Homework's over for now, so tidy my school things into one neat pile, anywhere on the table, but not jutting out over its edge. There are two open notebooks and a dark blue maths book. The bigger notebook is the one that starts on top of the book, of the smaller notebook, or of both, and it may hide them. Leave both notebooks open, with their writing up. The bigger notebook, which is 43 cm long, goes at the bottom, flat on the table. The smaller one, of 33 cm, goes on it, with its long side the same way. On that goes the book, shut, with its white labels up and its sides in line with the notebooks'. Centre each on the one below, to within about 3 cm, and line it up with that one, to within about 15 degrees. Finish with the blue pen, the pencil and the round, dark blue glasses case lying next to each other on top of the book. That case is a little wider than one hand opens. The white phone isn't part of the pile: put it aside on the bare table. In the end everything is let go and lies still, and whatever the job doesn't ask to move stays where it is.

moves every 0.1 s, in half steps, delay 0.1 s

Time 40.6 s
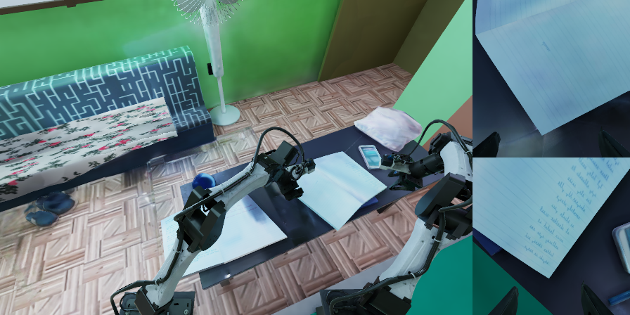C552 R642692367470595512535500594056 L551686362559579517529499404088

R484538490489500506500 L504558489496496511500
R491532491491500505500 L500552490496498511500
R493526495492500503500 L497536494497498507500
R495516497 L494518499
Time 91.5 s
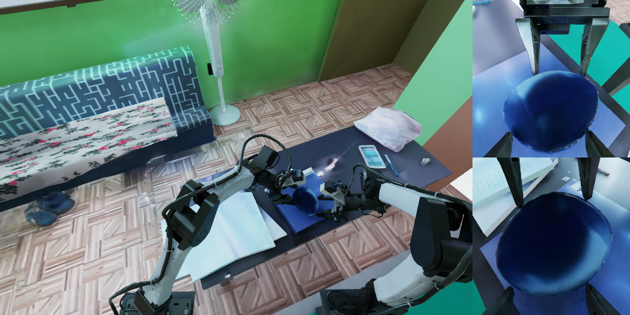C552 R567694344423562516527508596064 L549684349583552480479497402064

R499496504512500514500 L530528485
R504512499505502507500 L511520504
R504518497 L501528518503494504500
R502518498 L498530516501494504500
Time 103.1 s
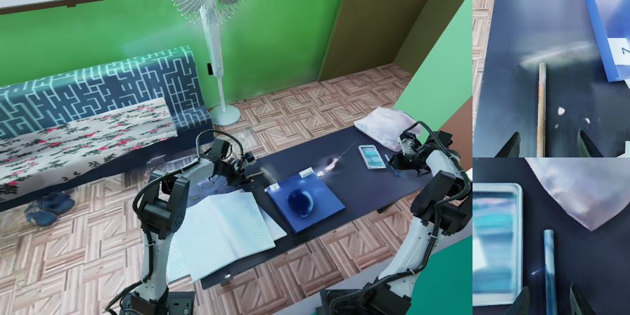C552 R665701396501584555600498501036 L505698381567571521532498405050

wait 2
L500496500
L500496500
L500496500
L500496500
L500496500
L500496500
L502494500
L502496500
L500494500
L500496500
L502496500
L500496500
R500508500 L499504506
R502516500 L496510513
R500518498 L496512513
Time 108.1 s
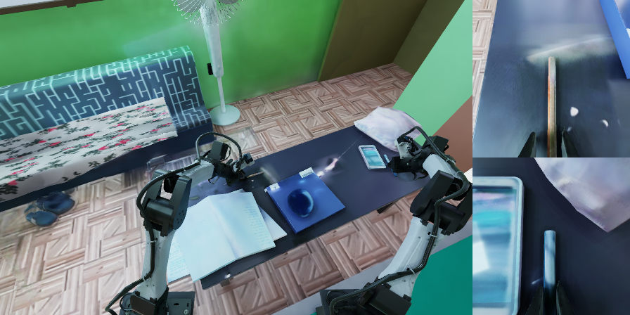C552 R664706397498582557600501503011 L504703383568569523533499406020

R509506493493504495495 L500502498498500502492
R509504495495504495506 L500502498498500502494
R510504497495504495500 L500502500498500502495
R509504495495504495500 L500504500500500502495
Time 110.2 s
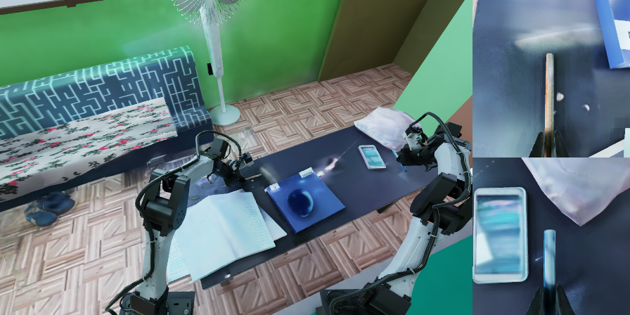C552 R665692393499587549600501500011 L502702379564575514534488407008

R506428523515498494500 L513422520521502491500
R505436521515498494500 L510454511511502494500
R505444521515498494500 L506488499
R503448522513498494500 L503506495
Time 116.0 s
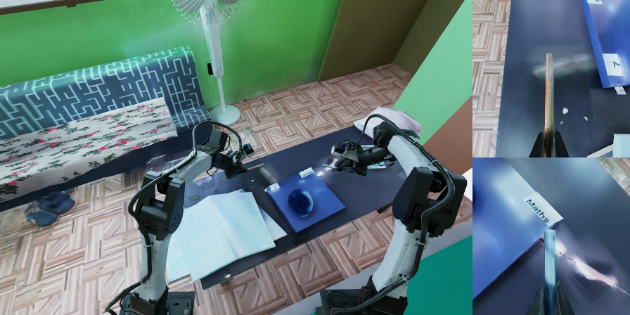C552 R592686381447583518525494597011 L504690383567571522534497406008

R427510485503458504500
R442510493503466504500
R434512494503462504500
R427518489500460502500
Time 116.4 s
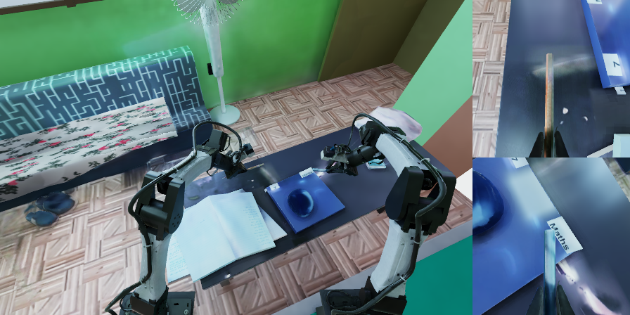C552 R581684378445583510506493600011 L504690383567571522534497406008

R444524492498468502500
R436532490496464503500
R431534486494460503500
R448532492494468503500
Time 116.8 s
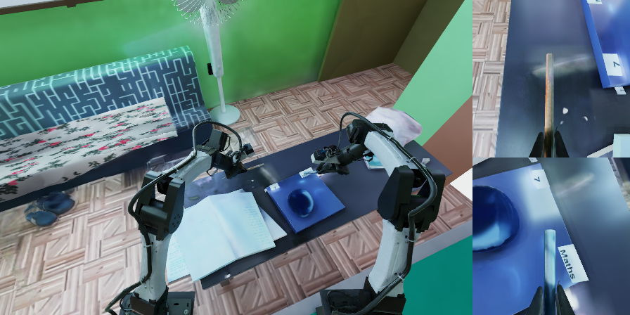C552 R572683376444583502490491599011 L504690383567571522534497406008

R446532494496468503500
R452530493496470501500
R456540493494472501500
R456550493494474501500
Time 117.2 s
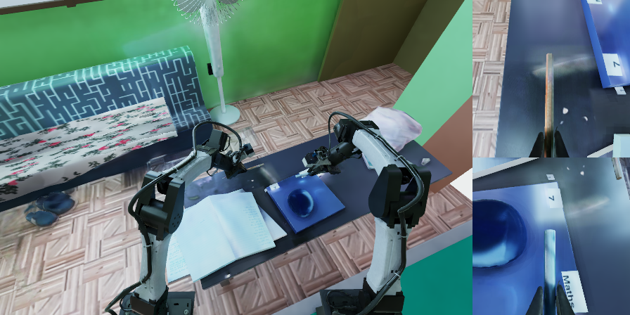C552 R563684374444583493474490596011 L504690383567571522534497406008

R473562494494484501500
R488566498492490499500
R495570495490494500500
R498580490488496500500
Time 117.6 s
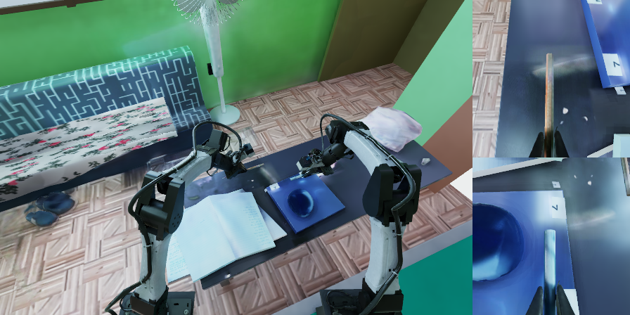C552 R558687374445583490464487593011 L504690383567571522534497406008

R498578486486496500500
R498572484484498498500
R498564486486498498500
R498562486486498500500
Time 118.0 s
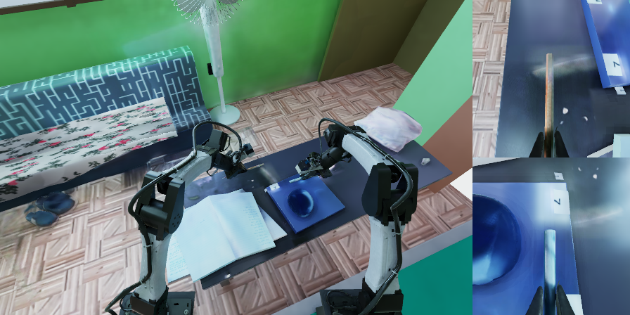C552 R558692374445583490464487592011 L504690383567571522534497406008

R498564486486498498500
R498564486486498498500
R498560484484498498500
R498554484484498498500
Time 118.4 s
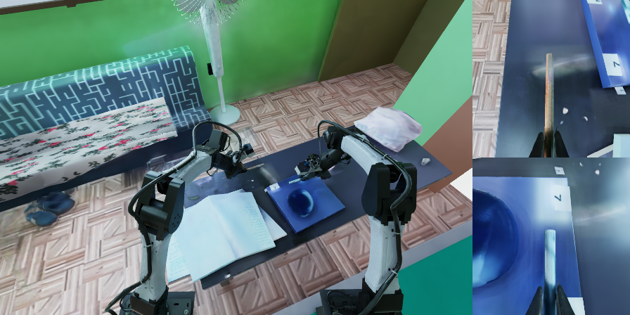C552 R558694374445583491464486592011 L504690383567571522534497406008

R498550484486498498514
R498546486486498500506
R498544484486498500505
R498540486486498500500
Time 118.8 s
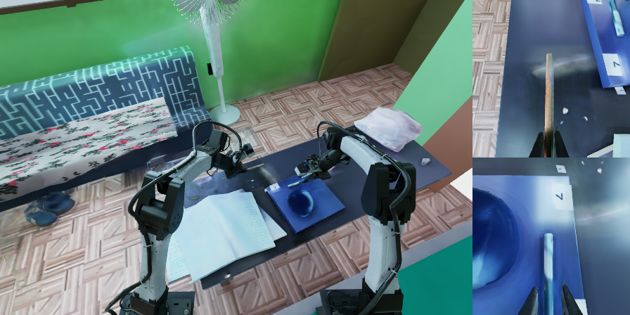C552 R558695374445583490464488592019 L504690383567571522534497406008

R498524488490498500500
R499498492494498499500
R497480494
R498470500
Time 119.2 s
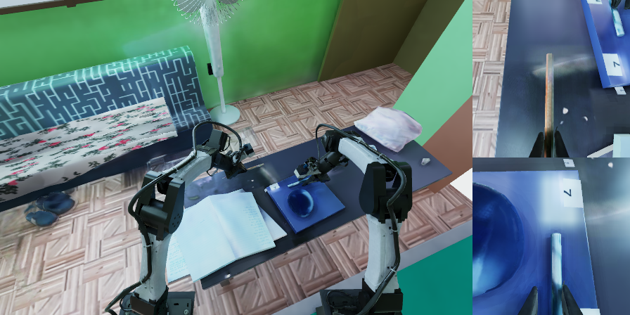C552 R558698372445582485464493593020 L504690383567571522534497406008

R497450509
R497434509
R498420512506500499500
R498414512506500501500
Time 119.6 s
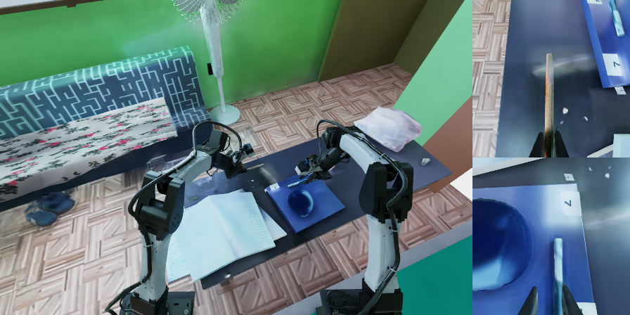C552 R557692371445582482463495593020 L504690383567571522534497406008

R498436512508500501500
R500464510508500501500
R499482504
R499482504
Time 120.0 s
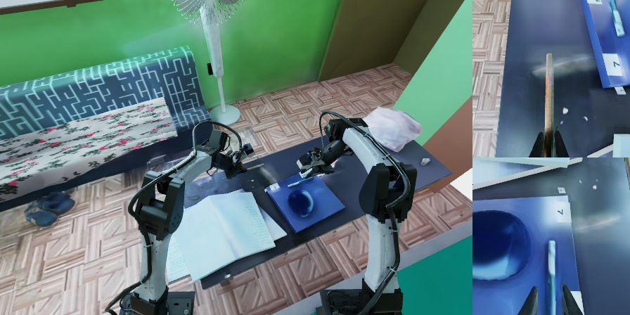C552 R557685372445582484463494593020 L504690383567571522534497406008

R499482504
R499482504
R499484504
R498486502
R498490502
R500492500
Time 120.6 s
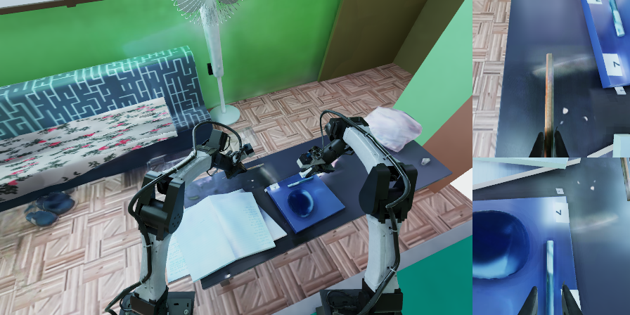C552 R557684373445582484463493593020 L504690383567571522534497406008

R500492500
R500494500
R500494500
R500494500
R500494500
R500494500
hold
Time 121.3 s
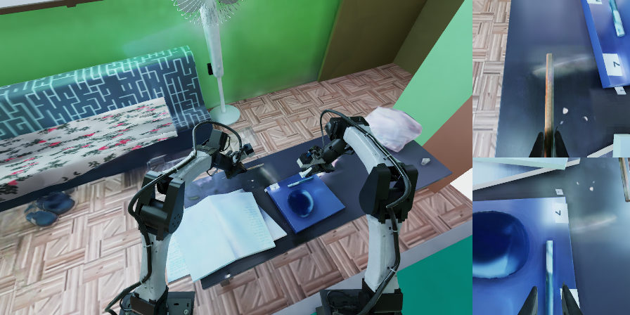C552 R557683373445582485463493593020 L504690383567571522534497406008

hold
hold
hold
R520500487498510500513 L529498493502498500500
R540498474496520503513 L557496489502496502500
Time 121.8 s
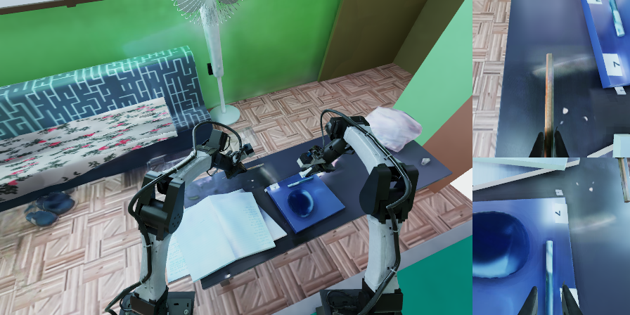C552 R557683372445582485463492593023 L504689383567570522533498406008

R547500464492526503506 L569496485500494502500
R563504462488534504513 L573498485498490502500
R564514458486536504513 L568498494500486502500
R556516459485532506506 L556500497498484502500
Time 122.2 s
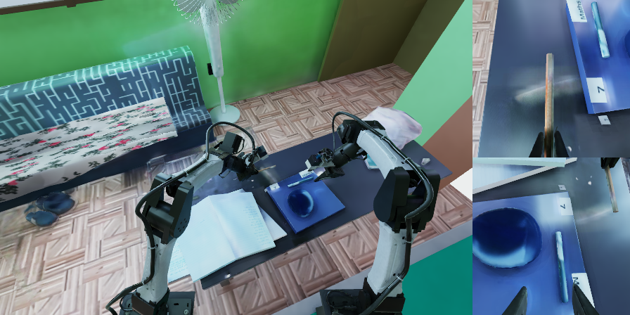C552 R563680368443582491472491595039 L516688380568570523531500405008

R556514457485534506513 L560502495498484502500
R558514457487536506513 L566500498498484502500
R554514459487534506506 L561500499498484502500
R554512459487534506513 L564500496500484502500
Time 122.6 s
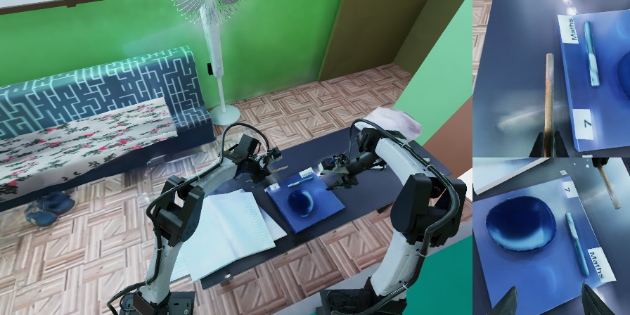C552 R575680361441581499490494599057 L530687377567570526535501406008

R556516457487534508512 L564500496501484504500
R552518460487532508506 L559500499500484502500
R558518457487536508513 L561504499500484502500
R560518454487536508513 L557508499499484504500
